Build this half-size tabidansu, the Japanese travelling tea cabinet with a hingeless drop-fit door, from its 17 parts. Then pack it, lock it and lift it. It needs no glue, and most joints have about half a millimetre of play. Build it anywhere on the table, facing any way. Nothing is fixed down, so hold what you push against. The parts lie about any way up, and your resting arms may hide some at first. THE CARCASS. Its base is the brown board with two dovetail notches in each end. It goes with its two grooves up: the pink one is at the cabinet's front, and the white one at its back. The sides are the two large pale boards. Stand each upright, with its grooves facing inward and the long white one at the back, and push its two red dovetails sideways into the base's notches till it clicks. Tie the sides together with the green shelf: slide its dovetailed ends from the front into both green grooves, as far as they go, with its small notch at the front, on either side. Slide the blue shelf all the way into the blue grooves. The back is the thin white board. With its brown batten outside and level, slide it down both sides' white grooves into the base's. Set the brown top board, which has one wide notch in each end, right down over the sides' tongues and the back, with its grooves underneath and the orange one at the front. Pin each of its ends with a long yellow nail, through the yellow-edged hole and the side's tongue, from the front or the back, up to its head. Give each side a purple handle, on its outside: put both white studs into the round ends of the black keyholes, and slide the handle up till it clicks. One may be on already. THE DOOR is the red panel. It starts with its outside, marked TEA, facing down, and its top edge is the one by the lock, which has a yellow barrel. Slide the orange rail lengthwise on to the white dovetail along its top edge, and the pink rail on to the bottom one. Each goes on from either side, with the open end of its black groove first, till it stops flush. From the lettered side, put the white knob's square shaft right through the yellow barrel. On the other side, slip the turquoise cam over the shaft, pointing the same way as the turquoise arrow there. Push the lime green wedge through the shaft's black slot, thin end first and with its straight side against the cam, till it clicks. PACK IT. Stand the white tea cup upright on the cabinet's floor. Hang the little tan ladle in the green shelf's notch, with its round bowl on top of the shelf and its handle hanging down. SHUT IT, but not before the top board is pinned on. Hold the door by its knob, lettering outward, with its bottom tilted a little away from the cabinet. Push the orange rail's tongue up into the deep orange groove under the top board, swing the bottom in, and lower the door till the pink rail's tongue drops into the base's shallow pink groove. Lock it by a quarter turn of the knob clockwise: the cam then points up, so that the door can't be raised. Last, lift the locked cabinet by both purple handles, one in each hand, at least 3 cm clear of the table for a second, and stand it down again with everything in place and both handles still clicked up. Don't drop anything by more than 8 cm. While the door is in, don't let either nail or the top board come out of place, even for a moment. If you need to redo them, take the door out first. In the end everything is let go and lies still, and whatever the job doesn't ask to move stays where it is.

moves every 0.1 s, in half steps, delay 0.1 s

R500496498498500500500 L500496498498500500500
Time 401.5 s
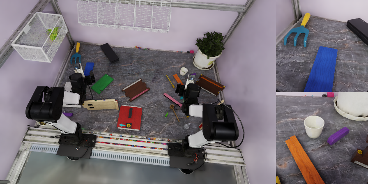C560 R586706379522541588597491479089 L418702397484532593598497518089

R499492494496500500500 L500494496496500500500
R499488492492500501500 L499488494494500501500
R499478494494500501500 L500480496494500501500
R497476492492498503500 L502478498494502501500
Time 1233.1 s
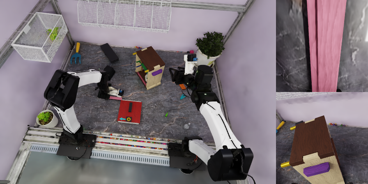C560 R553658372457531585589529534050 L455727364500600500489500401021

L504502498
L504502496
L504502496
L506502497
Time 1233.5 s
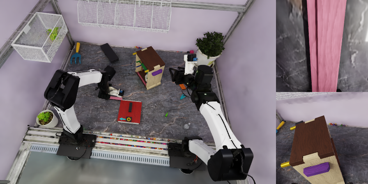C560 R553658372457531585589529534050 L456727364500600500490500401021

L506502497
L506502497
L506502495
L508502497
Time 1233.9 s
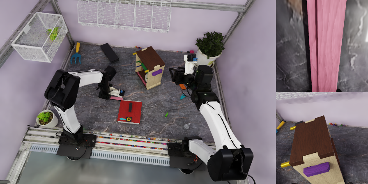C560 R553658372457531585589529534050 L457727364500600500489500401021

L510502499
L510502499
L512502499
L512502497
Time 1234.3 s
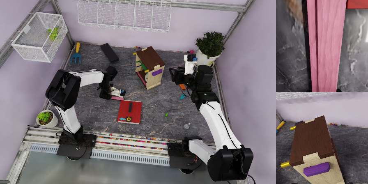C560 R553658372457531585589529534050 L458727364500600500489500401021

L514502496
L510502497
L506502497
hold
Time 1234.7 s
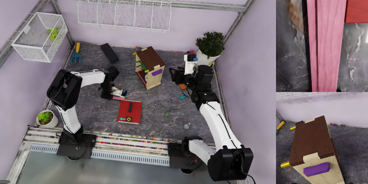C560 R553658372457531585589529534050 L460727364500600500489500401021

hold
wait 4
L506502495
L511500495
L511500495
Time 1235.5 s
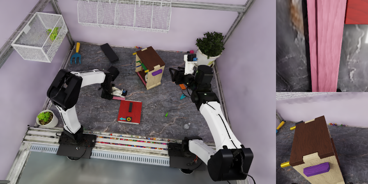C560 R553658372457531585589529534050 L460727364500600500490500401021

L513500494
L514500496
L512500497
L514500496
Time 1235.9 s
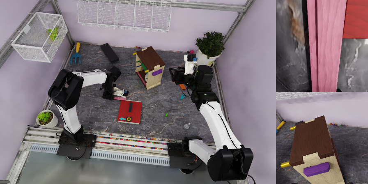C560 R553658372457531585589529534050 L463727363500600500490500400021

L514500496
L514500496
L514500496
L516500496
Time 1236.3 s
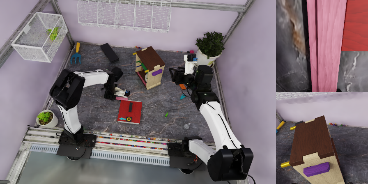C560 R553658372457531585589529534050 L465727363500600500490500400021

L514500496
L516500496
L516500496
L514500496
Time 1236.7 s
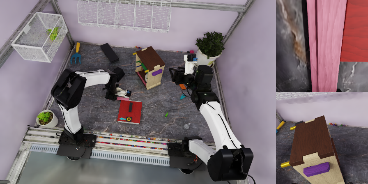C560 R553658372457531585589529534050 L467727363500600500490500400021

L510500497
L504500498
hold
hold
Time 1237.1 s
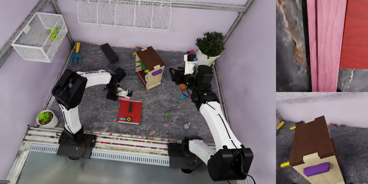C560 R553658372457531585589529534050 L468727363500600500490500400021

L502500498500502498529
L502500498500502498529
L500498500500502500517
L498498504
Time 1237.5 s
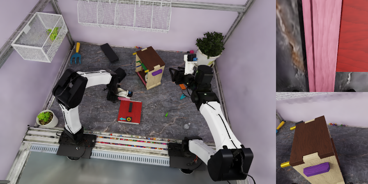C560 R553658372457531585589529534050 L469727362500600499490499401049

L496498504
L496498502
L498498502
L498498502
L496498502
L498498502
hold
hold
L498496500
L498496500
L498496500
L498496500
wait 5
R491518491496510498488 L498488498498500500500
R482538484492518497488 L495480494
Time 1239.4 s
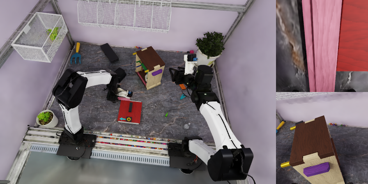C560 R553658373458531585589529534047 L468727362500600500489500401049

R467560474487530495493 L493472491496500500500
R468574465487540495500 L495466489494502501500
R487558475492538497500 L497470490
R496550478496538496500 L501472490494504499500
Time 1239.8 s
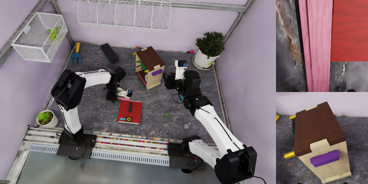C560 R543667368464538585592528526038 L468725361499600499489499401049

R489542477498536496500 L505474487491508495500
R477542470500530496500 L507472487491508493500
R472548467497526494500 L504468502496508484500
R479554470495528492500 L497466512499508476500
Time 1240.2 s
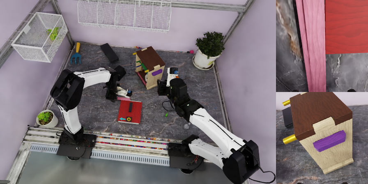C560 R537674362475542587595525515038 L468722361499600497486497401049

R474562467493526491500 L491464525503508472500
R487552475495524492500 L494474519503506475500
R489554473495524491500 L488492515501506476500
R484558470495524491500 L477510511501506474500
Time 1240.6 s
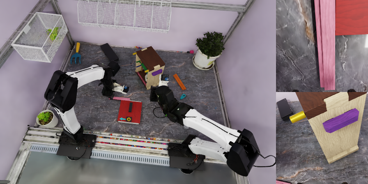C560 R530681357482546587597522508038 L465717365509600499484501401049

R469568459492520487500 L463520512501504470500
R487552471493518491500 L477514511503504475500
R491546473495520491500 L487518506504504479495
R483540472497520492500 L490526501502502484495
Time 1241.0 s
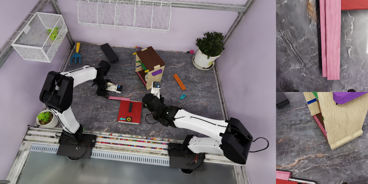C560 R523690352489551585599517503038 L458720366517598499486502401048

R464546464497518490500 L479538492498496486495
R461554458497518488500 L485534492497494490495
R465552462496520486500 L501526488495496492495
R470550463496520486500 L515520486495498494495
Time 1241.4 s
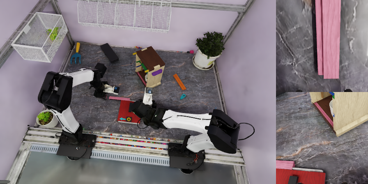C560 R514698346494555583599513498038 L454724365520598499487502401041

R472548463498520486500 L515516486493498495495
R473550461498520486500 L511516487493496495495
R473550461498518484500 L511512487493496495495
R476548464498516484500 L511512487493498495495
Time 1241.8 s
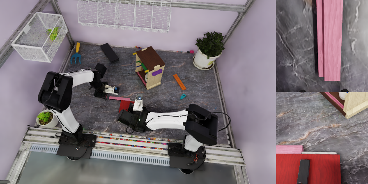C560 R504706340501558581599508493038 L454725366520598500488503401034

R483540472498512486500 L511512487493498495495
R489532477498508486500 L511512487493498495495
R496526480500506486500 L509510489494498497495
R498524482500504486500 L505508491494500497495
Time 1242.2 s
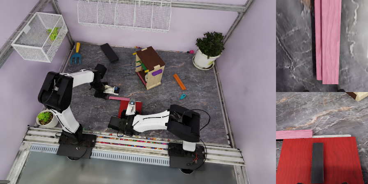C560 R496713336505561579599507488038 L455726365521598499489502401027

R504518485500504486500 L504506496496500498495
R511518495500502486500 L502504498498500500495
R514516502502500486500 L500500500500500500495
R515520506502500486500 L500500500500500500495
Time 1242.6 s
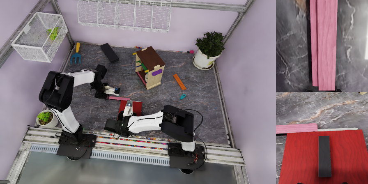C560 R494715335506561579599506487038 L456727364522597497489500401020

R513522509503500488500 L498500500500500500495
R511522511503498488500 L498500500500500500495
R507518511503498488500 L498500500500500500495
R511516511503498488500 L498500500500500500495
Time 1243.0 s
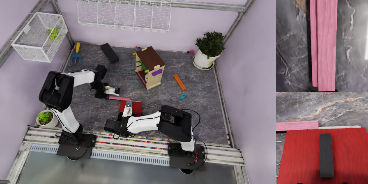C560 R493717335506561579599506488038 L456727364522597497489500401013

R515514508501500488500 L498500500500500500495
R517508506501500488500 L498500500500500500495
R517508504501500488500 L500500500500500500495
R516508502501500488500
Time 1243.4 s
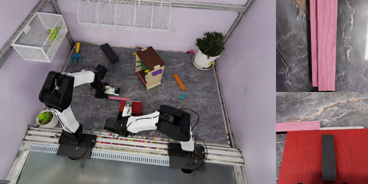C560 R492718336506561579599505488038 L456727364522597497489500401002

R516508502501500488500
R516508502501500490500
R516504502501500492500
R512502501501500494500
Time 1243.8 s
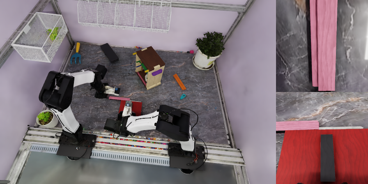C560 R493718336507561579599503488038 L456727364522597497489500401000

R512502501501500494500
R510502499
R508502499
R506502499
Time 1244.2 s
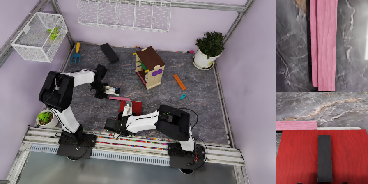C560 R494719336508561579599501489038 L456727364522597497489500401000

hold
hold
hold
hold
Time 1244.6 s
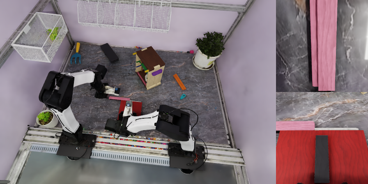C560 R495719336509561579599500488038 L456727364522597497489500401000

R501506508
R502510514
R500512518
R496508517
R492508515
R491508513
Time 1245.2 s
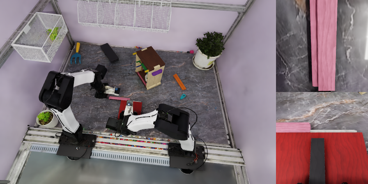C560 R496720338511560579599498488038 L456727364522597497489500401000

R494510515
R494512517
R491508513
R489504509
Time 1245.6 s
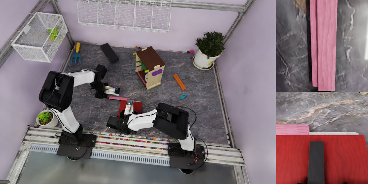C560 R497722340511560579599498488038 L456727364522597497489500401000

R488502503
R490502503
R492502503
R492502501
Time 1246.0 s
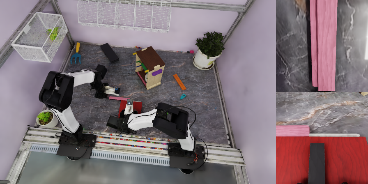C560 R496722341511560579599498488038 L456727364522597497489500401000

R494502501
R494502499
R496504498
R498504498
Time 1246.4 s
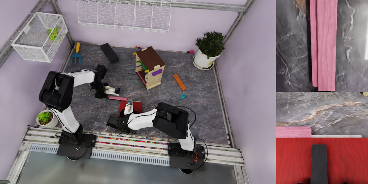C560 R496722341510560580599499488038 L456727364522597497489500401000

hold
hold
R500502498500500500462
R500502498500500500462
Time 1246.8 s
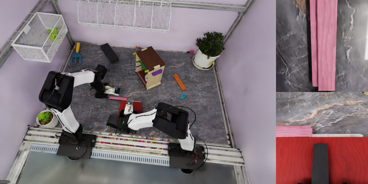C560 R495722341509560579599500488028 L456727364522597497489500401000

R502502500500500500483
R502500500500500500483
R502502500500500498483
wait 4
R500506496496498500490
R499512492492498501490
R499514490492498501490
R499514490492498501490
R499514492492498501490
R499514490492498501490
R499514490492498501490
R499512492492498501490
R499512492492498501490
R499512492492498501490
R499512492492498501490
R499512492492498501490 L506500499
R499512492492498501490 L512500499
R499512492492498501490 L512500499
R499512492492498501490 L514498500
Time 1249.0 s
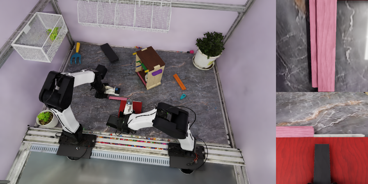C560 R495722341509560579599500489018 L456727364522597497489500401000

R499512492492498501490 L516498500
R499512492492498501490 L514498502
R499512492492498501490 L519498504
R499512492492498501490 L521498504
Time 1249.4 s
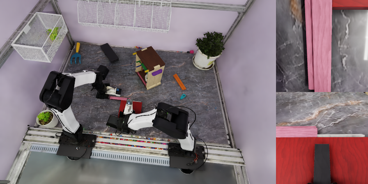C560 R495722341509560579599500489018 L458727363522597496489499401000

R499512492492498501490 L517498506
R499512492492498501490 L519496508
R499512492492498501490 L519496510
R499512492492498501490 L519496512
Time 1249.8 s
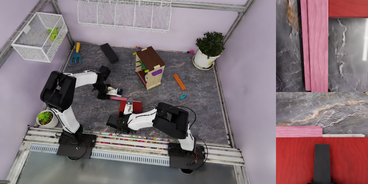C560 R495722341509560579599500489018 L460727362522597496489498401000

R499512492492498501490 L521496512
R499512492492498501490 L524494513
R499512492492498501490 L524494513
R499512492492498501490 L524494513
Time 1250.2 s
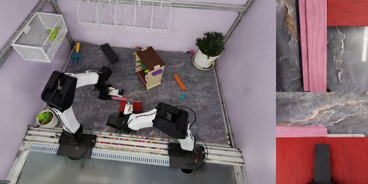C560 R495722341509560579599500489018 L462727361522597495489498401000

R499512492492498501490 L524494513
R499512492492498501490 L522494514
R499512492492498501490 L524494513
R499512492492498501490 L526494513
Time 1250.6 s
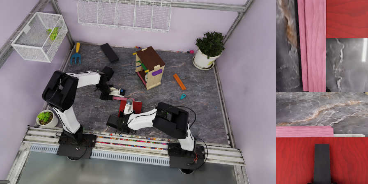C560 R495722341509560579599500489018 L464727361522597495489498401000

R499512492492498501490 L524494513
R499512492492498501490 L526494513
R499512492492498501490 L524494513
R499512492492498501490 L524494513
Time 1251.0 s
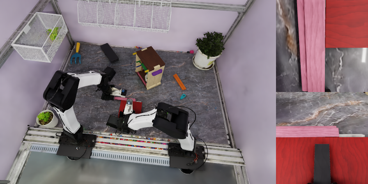C560 R495722341509560579599500488018 L466727361522597495489498401000

R499512492492498501490 L524494513
R499512492492498501490 L526494515
R499512492492498501490 L524494515
R499512490492498501490 L526494515
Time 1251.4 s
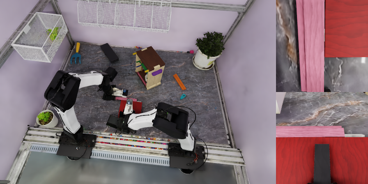C560 R495722341509560579599500488018 L468727360522597495489497401000

R499512490492498501490 L526494515
R499512492492498501490 L524494515
R499512490492498501490 L526494513506500499500
R499512490492498501490 L526494513506498499500
